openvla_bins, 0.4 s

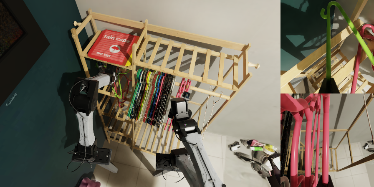R 215 85 821, 27 -20 94, 93 32 -20, 5. L -244 -110 1075, -37 -12 92, 84 -47 28, 6. Camera 921, 1 -51 -86

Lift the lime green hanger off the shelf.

128 128 128 128 128 128 0 128 128 128 128 128 128 0
